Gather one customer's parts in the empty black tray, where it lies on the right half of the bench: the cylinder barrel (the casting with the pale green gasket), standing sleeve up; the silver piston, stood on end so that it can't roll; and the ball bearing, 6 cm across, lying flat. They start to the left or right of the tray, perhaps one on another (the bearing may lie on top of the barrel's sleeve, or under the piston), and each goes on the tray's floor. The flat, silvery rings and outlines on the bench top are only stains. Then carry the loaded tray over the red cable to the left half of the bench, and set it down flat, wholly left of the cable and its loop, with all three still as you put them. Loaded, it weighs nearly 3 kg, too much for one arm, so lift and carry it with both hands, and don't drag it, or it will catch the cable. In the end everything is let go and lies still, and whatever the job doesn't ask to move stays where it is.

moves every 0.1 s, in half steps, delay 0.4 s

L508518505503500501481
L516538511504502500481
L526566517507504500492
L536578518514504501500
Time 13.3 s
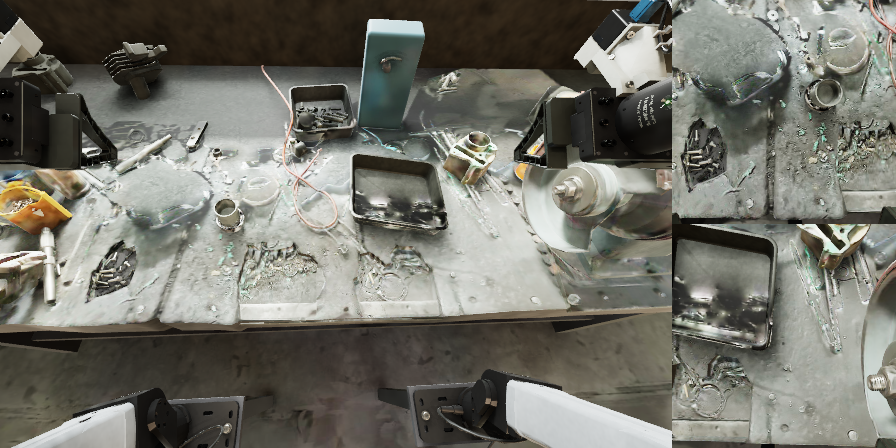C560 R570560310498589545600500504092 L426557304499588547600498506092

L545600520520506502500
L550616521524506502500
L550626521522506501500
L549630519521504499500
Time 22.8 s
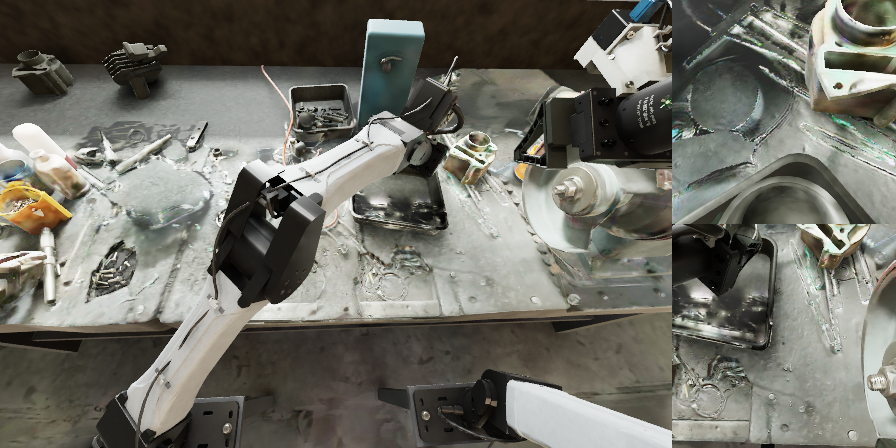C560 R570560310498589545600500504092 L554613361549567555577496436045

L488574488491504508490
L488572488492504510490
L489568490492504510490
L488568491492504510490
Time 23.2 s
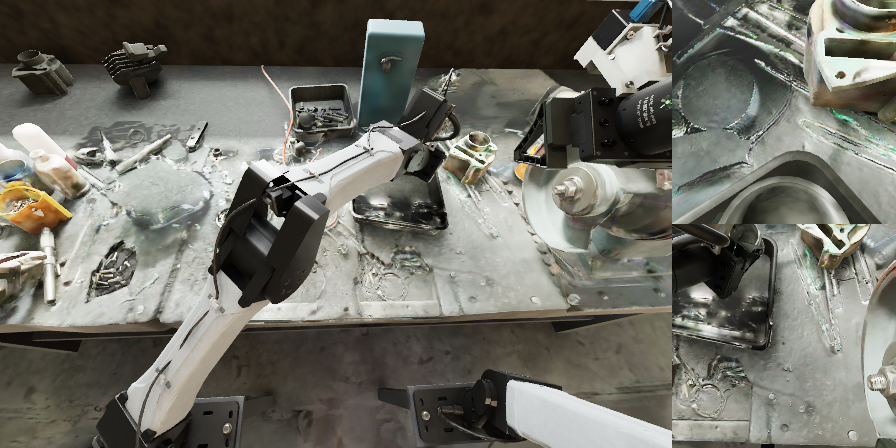C560 R570560310498589545600500504092 L554616361550567555576496436045

L488562491492504510490
L488556491493504509490
L489550490492504507490
L488548491492504507490
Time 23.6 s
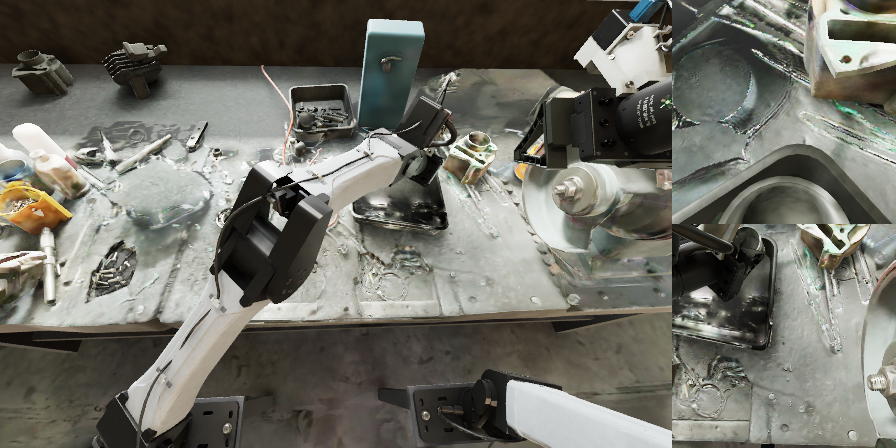C560 R570560310498589545600500504092 L554620361550568555576496435045

L488546491492504507490
L489546490492504507490
L490540492492504507490
L491528496496502505490
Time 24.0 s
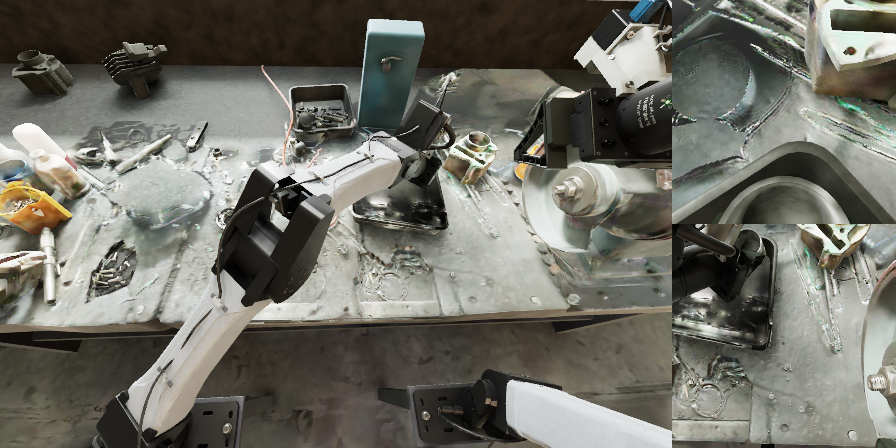C560 R570560310498589545600500504092 L554621361550568554576496435045

L492514498
L494502501
L496494505
L499490505
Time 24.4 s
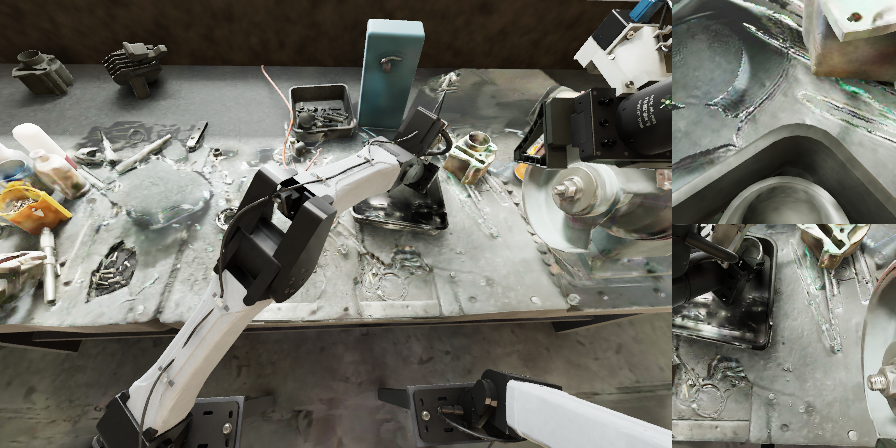C560 R570560310498589545600500504092 L554626359549571551575496434045

L500490504
L500490504
L502490503
L502492503
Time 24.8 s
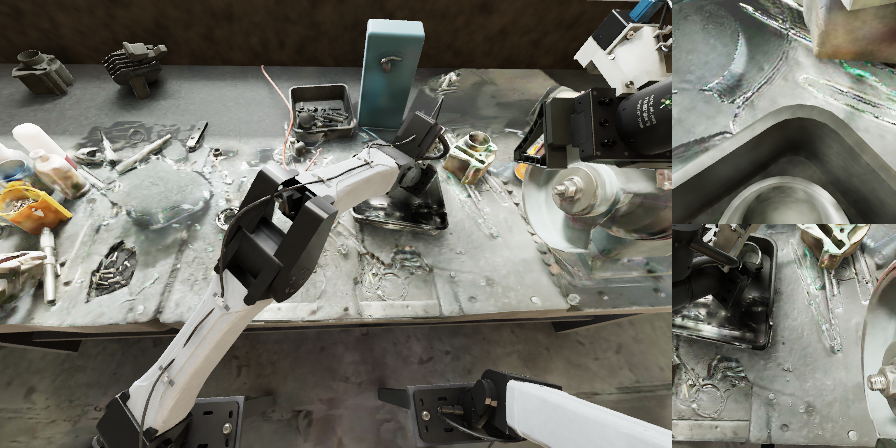C560 R570560310498589545600500504092 L553628359548572551575497434045

L501492502
L501492502
L501492502
L501494502
L501494502
L501494502500500500514
L501494502500500500511
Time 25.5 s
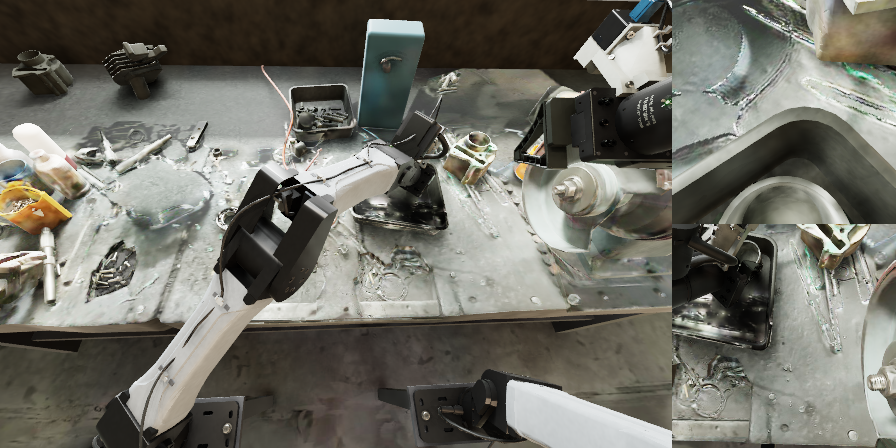C560 R570560310498589545600500504092 L553628359548571551575497434045

L501492502502500499509
L501492502
L501494502
L501494502
L501494502
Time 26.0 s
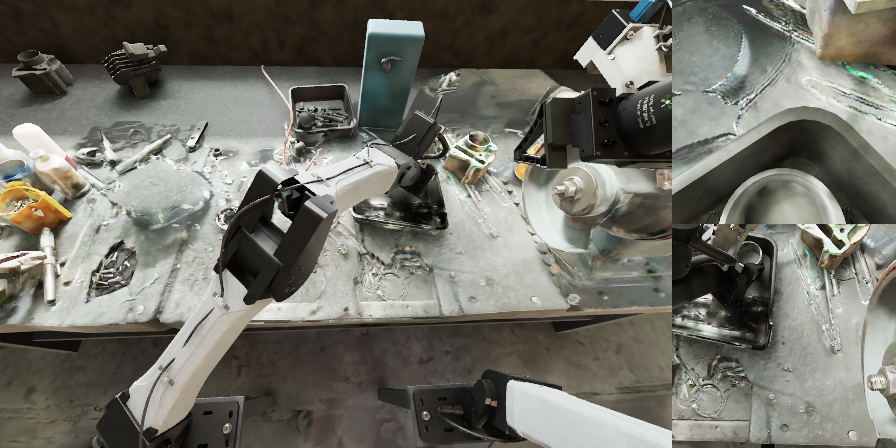C560 R570560310498589545600500504092 L553628359548571551575497434056

L501494502
L498474497
L493454492
L486416488
L480380482
L461366477503494498500
L442376470503488498500
L401430459500480500500
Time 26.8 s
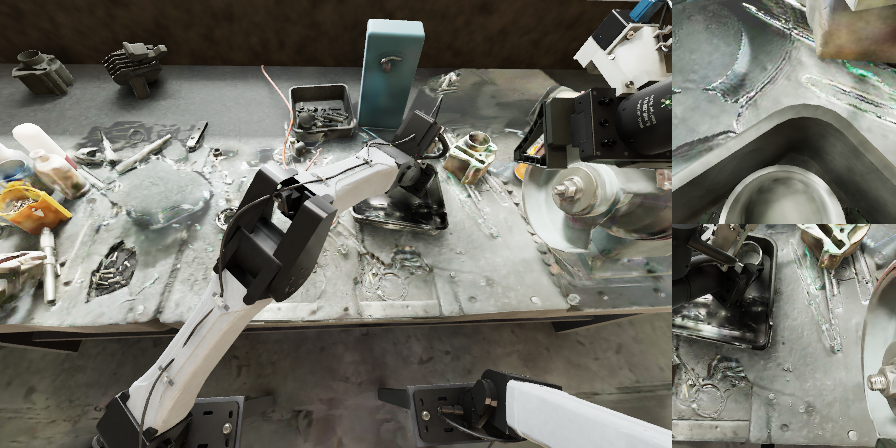C560 R570560310498589545600500504092 L552626358547573550575497434056

L370478450495472503500
L345512448492464507500
L338518448492458507500
L340512447493456504500
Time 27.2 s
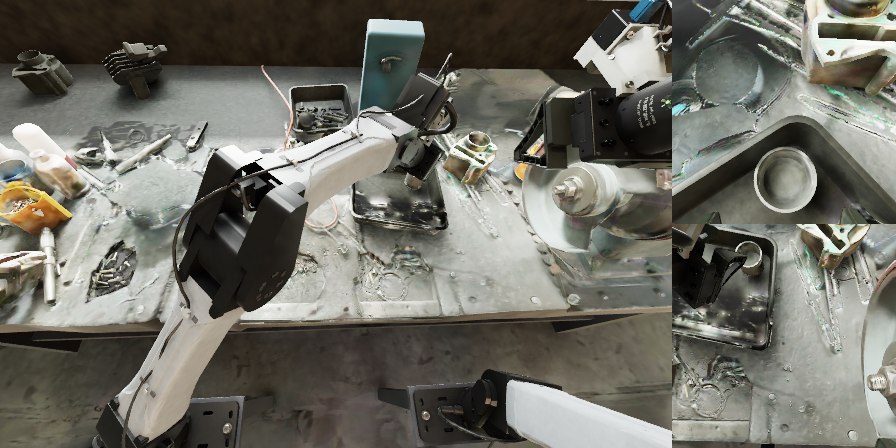C560 R570560310498589545600500504092 L545605354548569553576497436056

L341504446495452503500
L341504446497450502500
L341508446497450502500
L340518444495450503500
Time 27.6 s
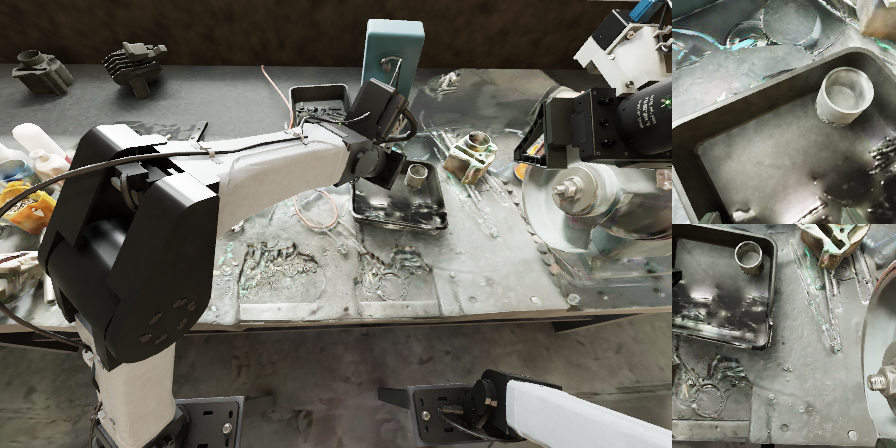C560 R570560310498589545600500504092 L520606346536573558587497450056

L340526444495450503500
L342530443496450505500
L341534442494452506500
L344534442495456503500
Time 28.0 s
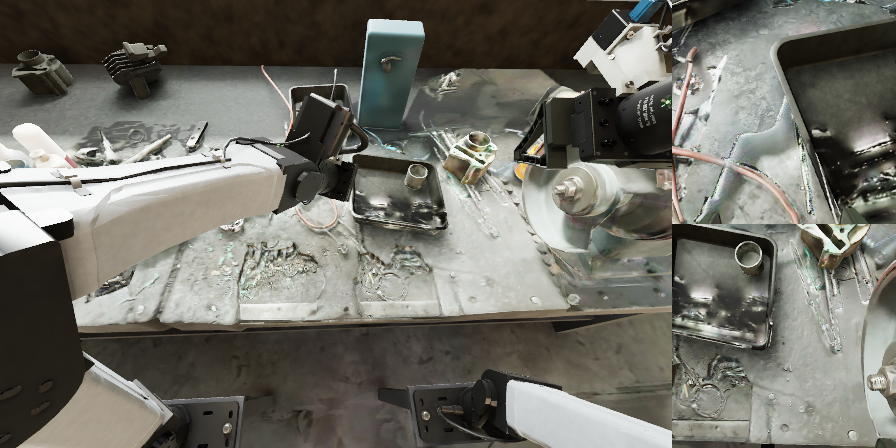C560 R570560310498589545600500504092 L496605337521574564596497472056

L346534441495458503500
L364532444495466503500
L381532446495474503500
L409530454495484503500
